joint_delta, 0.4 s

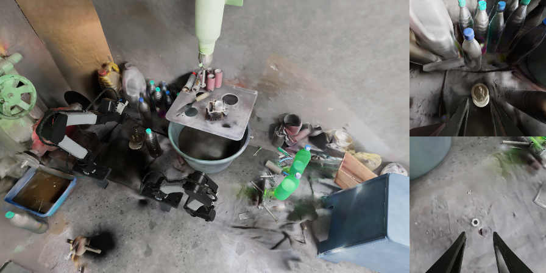R joints -94 137 24 39 -37 -66, 87 -460 53, 59 -27 -76, -38 -92 2, 46. L joints -6 79 35 0 1 4, 361 183 288, 72 -8 -69, -15 -99 -4, 36. Camera -377 -610 1354, 56 21 -80, 34 -94 -1

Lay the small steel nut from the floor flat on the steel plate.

R500495502486470506499 L500500500500500500501
